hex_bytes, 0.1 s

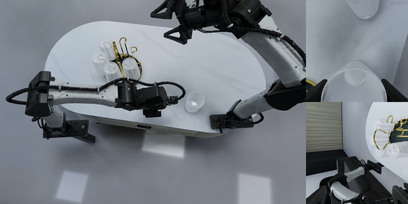R 19 448 425, -88 43 20, 44 90 0, 93. L 11 739 271, 42 86 30, 7 30 -95, 78. Camera 854, -1 94 35, 100 2 0

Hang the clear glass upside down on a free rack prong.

8008008008008008000007DC7CB7BD84D81E8323F6
